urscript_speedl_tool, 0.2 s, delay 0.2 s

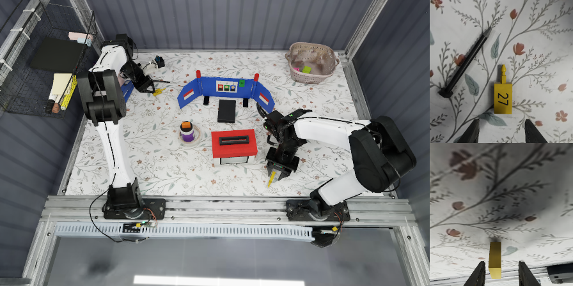R 199 814 309, -14 94 -32, 90 -2 -43, 30. L -279 793 693, 29 94 18, 50 1 -86, 42. Camera 840, -1 88 47, 100 1 0

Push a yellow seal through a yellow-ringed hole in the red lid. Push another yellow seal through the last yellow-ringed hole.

speedl(in_tool([0.001, -0.001, 0.003, -0.02, 0.02, 0.00]), a=5) # right
rq_move(171) # right
speedl(in_tool([-0.003, 0.001, 0.024, 0.00, 0.00, 0.00]), a=5) # left
rq_move(137) # left
